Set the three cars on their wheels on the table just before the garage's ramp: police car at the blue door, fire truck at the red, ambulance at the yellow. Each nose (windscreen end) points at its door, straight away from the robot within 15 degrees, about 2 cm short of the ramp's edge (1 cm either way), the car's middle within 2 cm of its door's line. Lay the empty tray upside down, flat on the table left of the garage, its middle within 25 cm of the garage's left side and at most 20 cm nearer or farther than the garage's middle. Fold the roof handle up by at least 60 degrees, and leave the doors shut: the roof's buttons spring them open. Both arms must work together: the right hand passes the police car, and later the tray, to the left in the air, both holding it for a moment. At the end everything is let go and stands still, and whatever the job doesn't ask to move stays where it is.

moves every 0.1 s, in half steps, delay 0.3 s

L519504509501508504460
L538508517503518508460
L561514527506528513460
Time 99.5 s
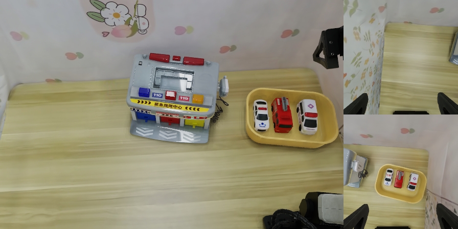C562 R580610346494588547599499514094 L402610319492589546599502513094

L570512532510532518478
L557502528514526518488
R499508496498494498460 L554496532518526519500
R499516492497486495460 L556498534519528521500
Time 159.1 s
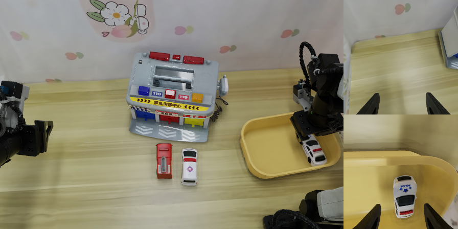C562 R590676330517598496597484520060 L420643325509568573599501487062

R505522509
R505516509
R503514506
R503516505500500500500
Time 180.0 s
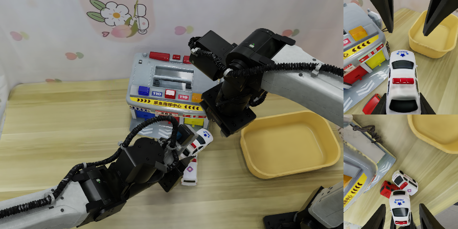C562 R527647321491600501555506417046 L505654311565552555564502423038

R595524469505522493500 L427536502495452507490
R593524473507522495500 L423536503495450507490
R590524474507522495500 L423534503497450508490
R591524472507522495500 L419536501497450508490
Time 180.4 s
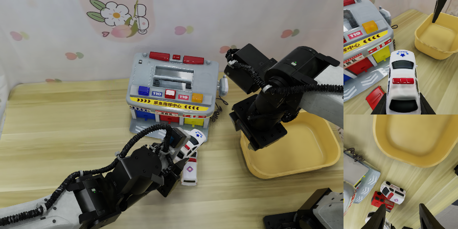C562 R540649316493600502547505412046 L501655310559552562573500431038

R591526472507520493500 L417538500497450508490
R591528470505518493500 L415536500497450508490
R592528466503516492500 L415534500499448510490
R592528462501514492500 L413534498499448510490
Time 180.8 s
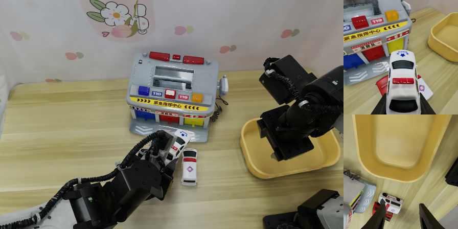C562 R554651312492599507534509406046 L494657310547553571584498446038

R591530458499512492500 L413534498499448510490
R576552462495506491500 L407534499501446510490
R559574466495500493500 L403534498500444512490
R538576475495496495500 L409532497500450512490
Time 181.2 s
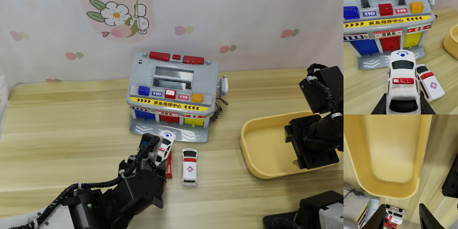C562 R570654309495599515518516403046 L486659309531555578594496465038

R521548493500494498500 L417552504502454514490
R507522509506492499500 L426570510502456514490
R502510512506492501500 L438566509502466516490
R499510506504494501500 L450566511504476515490
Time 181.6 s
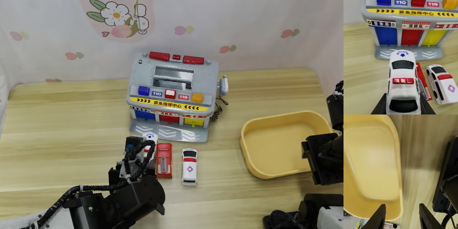C562 R578663302498599510514511401046 L479662309516556581599493485038

R499512504 L465552517509482509490
R498512502 L471552522509484509490
R498510502 L469542518509486509490
R498504502 L471532516509488509490
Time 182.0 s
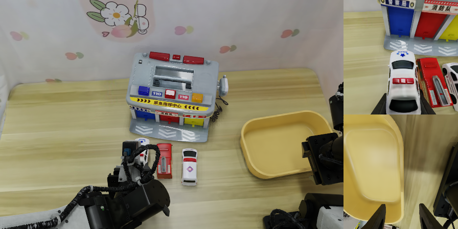C562 R579663304498599512516512402046 L476671309508559580600496493038

L472530512509490509490
L470534510508490513490
L467530507506490515490
L465528505506490515490
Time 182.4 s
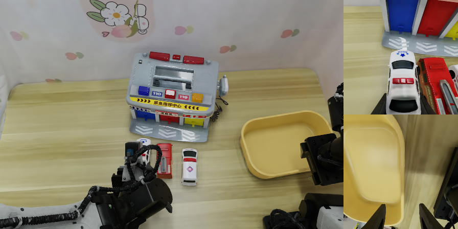C562 R578664304498599513517513402046 L477676312507559581600494496038

L465526505506490513490
L465530505506492515490
L463532503506492515490
L461528503506490517490
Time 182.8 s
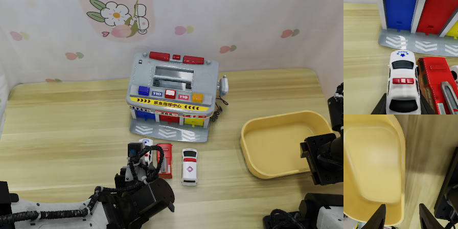C562 R578664304497599513517513402046 L478679312507558581600494496038

L459522502506490517490
L459518502506490517490
L459514502506492517490
L459516502506492517490
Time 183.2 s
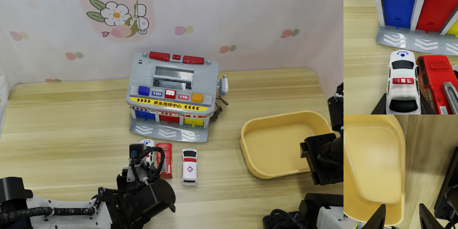C562 R578664304497599513517513402046 L479681312507558581600494496038

L457516502506490517490
L462514501506492517490
L471506502504494513490
L484500502503496506490
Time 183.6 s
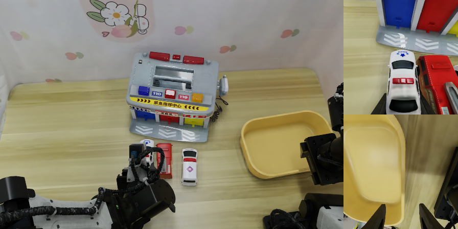C562 R578664304497599513517513402046 L477682312505558581600495497038

L490500501
L494502499
L496502497
hold
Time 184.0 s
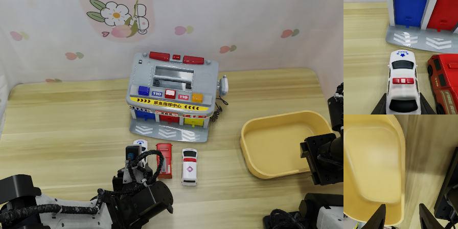C562 R578664304497599513517513402046 L474682313501556583600499500038

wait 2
R500522502 L500502498498500502523
R500544502 L500502498498500502523
R497556504498502500500 L500502498500500502521
R499552510
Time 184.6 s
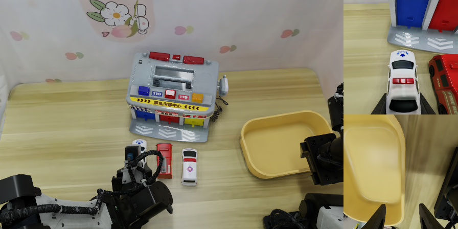C562 R578665304497599513517513402046 L474682313500556583600500500038

R499542518506502499500 L503480496
R499538518 L503458494
R498532516 L506428489
R498526514 L514406488503500492500
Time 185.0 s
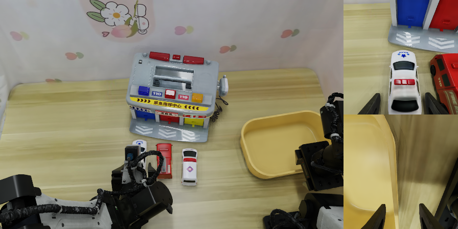C562 R578674303497599511517511402046 L473683313499556583600502500060

R498520512 L516410486503500492500
R501512510 L506430483
R501506508 L499448482
R499504506 L498452484
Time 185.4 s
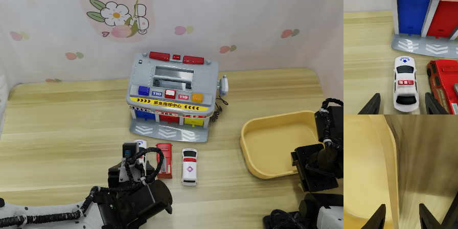C562 R578679304497599512517512402046 L474672311500555583600501500060

L504454486
L507454491501500492500
L509458493501500492500
L511460493501500492500
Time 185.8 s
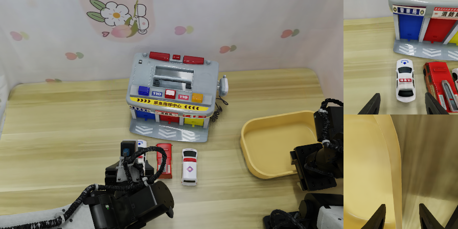C562 R578679305497599513517514402046 L472667309498557582600504500060

L513460494501500490500
L515458492503500490500
L513460494504500488500
L515466496504500488500
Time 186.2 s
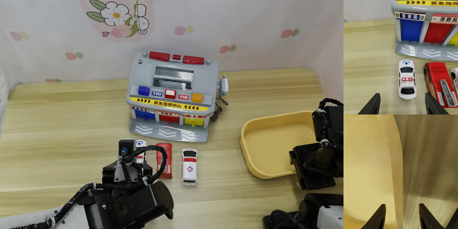C562 R578679305497599513516513402046 L472664308497557582600506500060

L512470498504498488500
R502500498498500500460 L514472500504498488500
R502500498498500500460 L516472500504500488500
R502500498498500500476 L516474500504500488500
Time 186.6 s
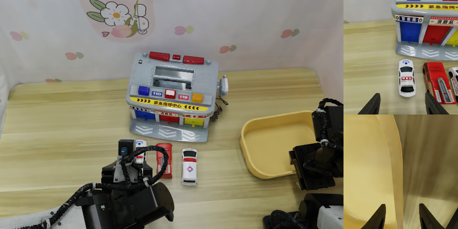C562 R578679305497599513516513402046 L471663307497558582600506499060

L514478500504500488500
L508486501503500492500
L504494501
hold
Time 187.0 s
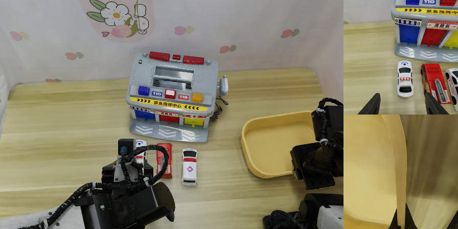C562 R578680305497599513516513402002 L473660307499557582600502500060

hold
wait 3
R505472493 L486480498498506500534
R508448485 L472460496496512501534
R509404477502498500499 L449432491491522505517
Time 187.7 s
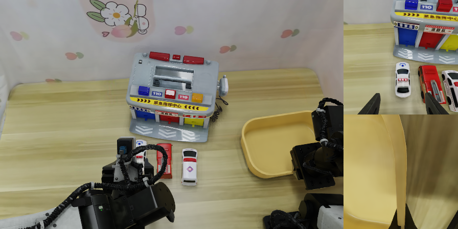C562 R578680305497599513516513402002 L473659307500556583600501500060

R506374473506496501499 L429424486486530512500
R476370481516488502499 L418424482481538520500
R446384484521480507498 L420424477477546523500
R428420492521476509499 L435442473476548527500
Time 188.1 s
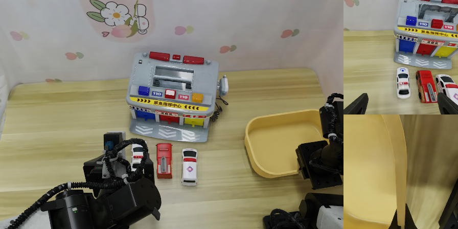C562 R580669304498599514516514402002 L467646307507554584600494495094

R431442502523484509499 L452460469474550527500
R439456514525494510499 L466474467474552525500
R442454524531498510499 L470472470475550521500
R440448536537500513499 L476464468478552515500
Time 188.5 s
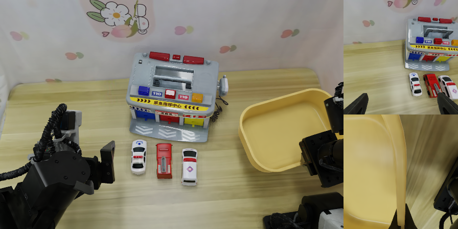C562 R571655304493597524531525408002 L453630307514555583599496487094

R437442546540500516499 L482454469481552509500
R430438555544500518499 L486452468481556505500
R425436558546498521499 L492452471481558503500
R423436560544496520499 L498456473479560503500
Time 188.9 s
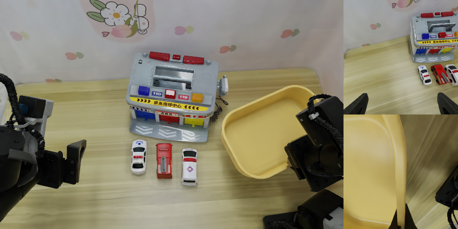C562 R562652303490595531543532416002 L440619305516562577597504476094

R415434561545494523499 L512470486482564499500
R406428562547490525499 L523480497482564496500
R414430554543490526498 L532492501487558492500
R410430554544490528499 L536498499493546489500
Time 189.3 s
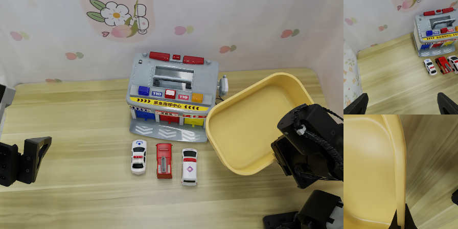C562 R553647308485589543549544425002 L431608303519569570594509467094

R402430553546486529499 L535500495498534488500
R408434548543488526499 L533498495502524486500
R403440547545484527498 L527496498502518486500
R399446544545482525499 L524494501502516486500
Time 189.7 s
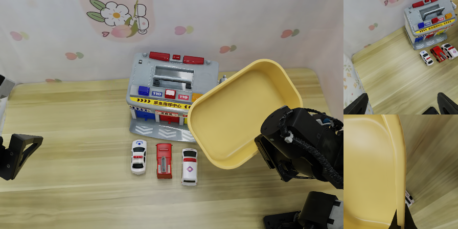C562 R542643313476581554553557438002 L431608304529574561587507451094

R410452538541482524499 L522494503502514486500
R404460535541482524499 L522492501502512488500
R398462536543480524498 L520494503501510490500
R405460529541480524499 L514496502501506492500
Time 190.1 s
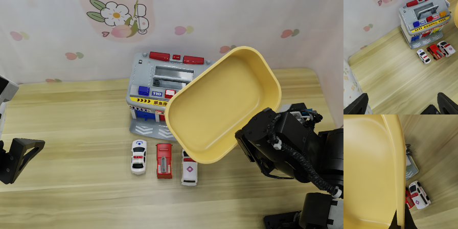C562 R530640317467571562556568453002 L432608303532574560585506447094

R399456530543480526499 L510498503501504494500
R395454530544478530499 L506500503
R401454526540480530498
R398454524542478530498
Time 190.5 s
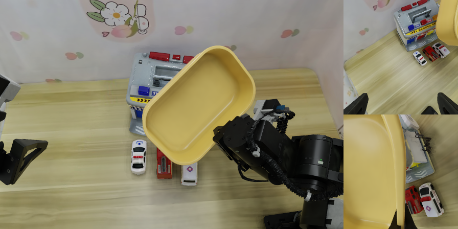C562 R521642320461564567560572466002 L434607303536572559583504444094

R390446523546476533499
R398446520542478532499
R397442518542476532499
R392436519543474536499
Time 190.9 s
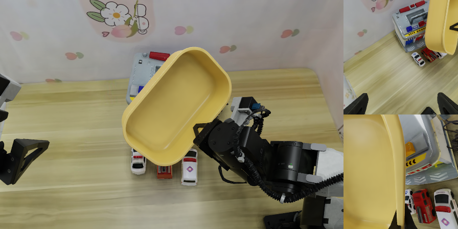C562 R507645323451552570561578486002 L435607303538571559582503443094

R399436514539474536499
R396440510542470534499
R392434507543468536499
R400432506539472536499 L498502502
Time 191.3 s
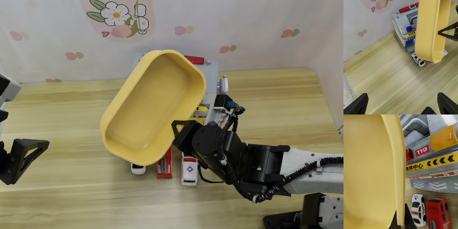C562 R495648327443541571561579503002 L435607303538571559582503443094

R398426506541470538499
R392412509543468540498
R396406508541470542499
R394402507543468542499
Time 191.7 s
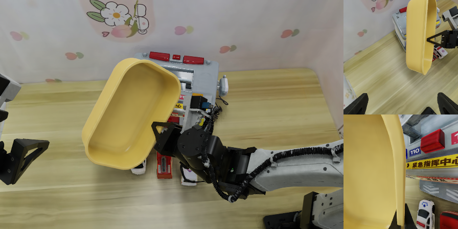C562 R484653328435532568560578520002 L435607304538571559582503443094

R400398510542470544499
R406404511543470542499
R431406504535476539499
R441406500531478537499
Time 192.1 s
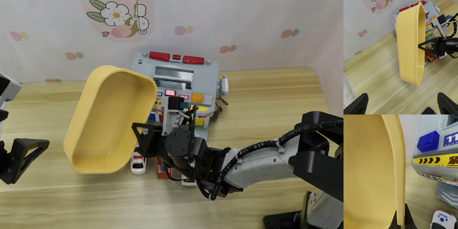C562 R472654329426523563554577535002 L435607304538571559582503443094

R448406499529480536499
R447412501528480534499
R454422500526482532499
R460426498522484529499
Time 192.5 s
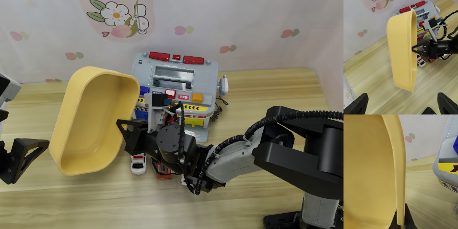C562 R462652331419512558546575549002 L435607304538571559582503443094

R464424497522486529499
R466424497520486529499
R468426498520486529499
R468428499520486529499
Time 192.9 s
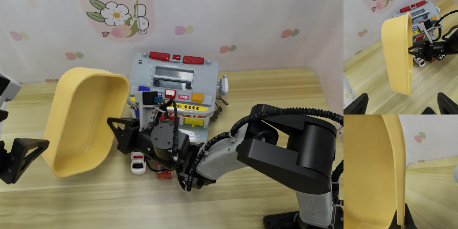C562 R457652332417508554542573554002 L435607304538571559583503444094

R476428499518488529499
R480426497516490529499
R487426494514490528499
R487426494514492528499
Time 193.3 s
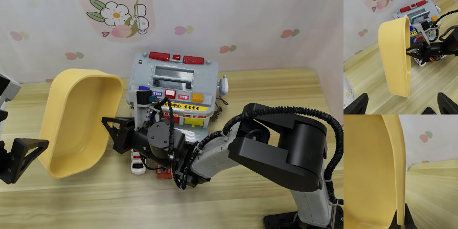C562 R454652333415505552540571558002 L435607304537571559583503444094

R486428496514492528499
R486428496512492526499
R490434497513494524499
R496446497509496519499
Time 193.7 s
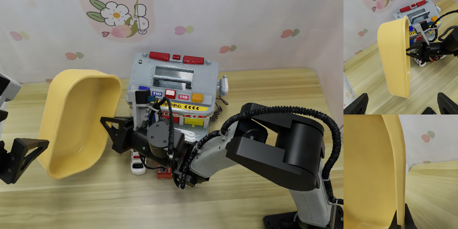C562 R454652332414504552539571559002 L435607304537571559583503444094

R500458498508498517499
R500470498504498513499
R500480500503500508499
R500490500
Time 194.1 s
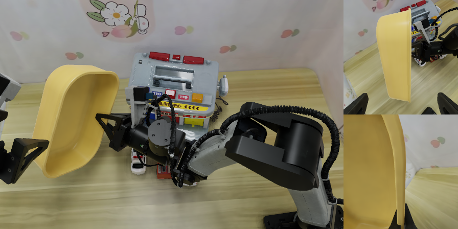C562 R452646332413495549531571563002 L435607304537571559583503444094

hold
hold
R500504500
R500504500
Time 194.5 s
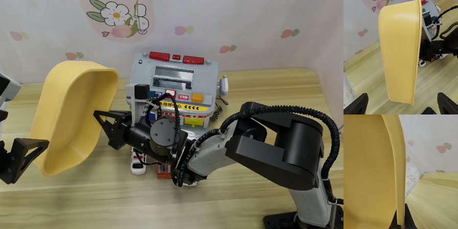C562 R452643332413491548528571564002 L435607304537571559583503444094

R502504500
R502504500
R500504500
R500504500
R500504500
hold
L506516513
L512530526498498500500
R500504500 L511526526
L508520529
L505516533504494501500
L508520531
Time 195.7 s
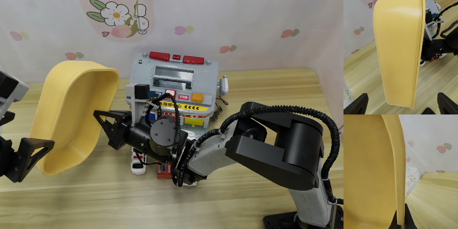C562 R452643332413491548528571564002 L437612305539573556582500442094

L506516529
L504510527
L505510523
L503508521
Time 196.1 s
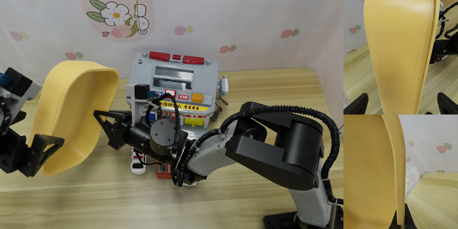C562 R452643332413491548528571564002 L438616308538573556582500443094

L503508519
L503508519
L505510519
L504508517
